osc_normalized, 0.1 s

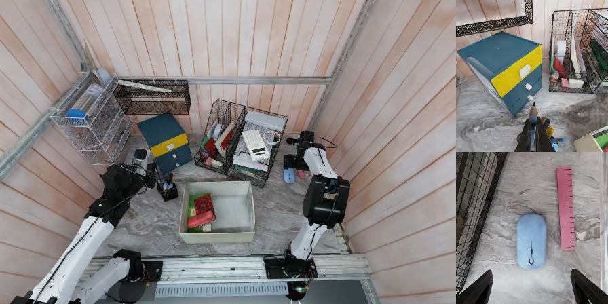R 420 -392 105, 34 -5 -94, -11 -99 1, 84. L 324 234 265, 90 -23 -36, -28 -95 -9, 7. Camera -120 -55 886, 63 -1 -77, -2 -100 0

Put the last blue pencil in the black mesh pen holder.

[0.000, 0.000, 0.000, 0.000, 0.000, 0.000, -0.75, -0.002, 0.012, -0.087, 0.002, 0.007, 0.001, 0.92]
